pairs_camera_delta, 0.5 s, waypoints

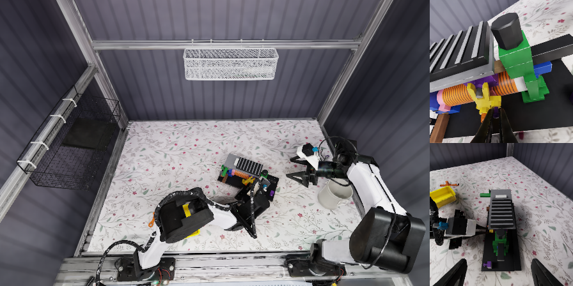R 290 93 780, -81 2 59, 41 -71 58, 75. L 157 189 896, 25 -44 86, 83 56 5, 9. Camera 872, 0 -63 -78

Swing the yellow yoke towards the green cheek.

R: position x=+0 y=+0 z=+0 rotation rx=-0.3 ry=-0.1 rz=-0.4 grip=+1 | L: position x=+5 y=+12 z=+6 rotation rx=+4.8 ry=-9.3 rz=+8.1 grip=-9
